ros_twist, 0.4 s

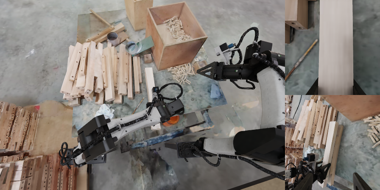R 335 -285 267, 39 68 -61, 22 -72 -66, 60. L 245 -77 68, 50 5 -87, 4 -100 -4, 40. Camera 57 12 735, 36 -4 -93, -5 -100 2

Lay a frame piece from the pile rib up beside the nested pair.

right_twist: {linear: {x: 0.000, y: 0.000, z: 0.000}, angular: {x: 0.00, y: 0.00, z: 0.00}}
right_gripper: {position: 0.061}
left_twist: {linear: {x: 0.006, y: 0.000, z: 0.053}, angular: {x: -0.01, y: -0.01, z: 0.00}}
left_gripper: {position: 0.056}
